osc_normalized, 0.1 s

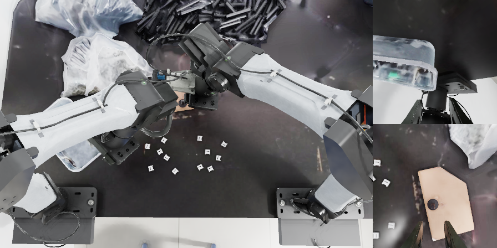R 247 -4 75, 2 39 -92, 100 -4 1, 29. L 112 190 96, -23 48 -85, -71 -68 -19, 36. Camera 1 1 865, 22 0 -98, 1 -100 0

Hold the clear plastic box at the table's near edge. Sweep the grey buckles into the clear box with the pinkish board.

[0.000, 0.000, 0.000, 0.000, 0.000, 0.000, 0.40, 0.000, -0.002, 0.003, -0.002, 0.003, 0.002, 0.22]
